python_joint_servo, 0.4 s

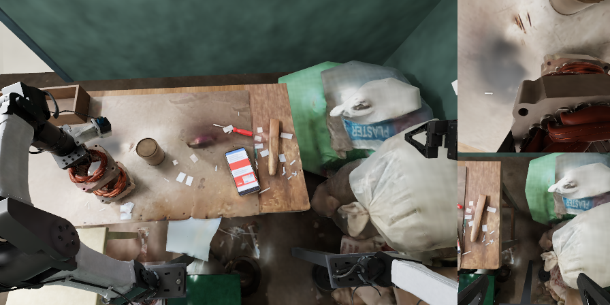R joints -12 77 98 -83 -7 -11, 280 -347 321, 48 2 -88, 2 -100 -2, 95. L joints 25 111 98 -75 -2 79, 340 472 143, 2 5 -100, -81 -58 -5, 31. Camera 113 78 727, 35 -2 -94, -5 -100 0
right.servo_j([-0.203, 1.341, 1.704, -1.448, -0.115, -0.191])
right.gripper.move(0.095)
left.servo_j([0.433, 1.938, 1.712, -1.305, -0.026, 1.377])
left.gripper.move(0.031)

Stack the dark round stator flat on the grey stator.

left.servo_j([0.435, 1.942, 1.710, -1.382, 0.002, 1.384])
left.gripper.move(0.000)
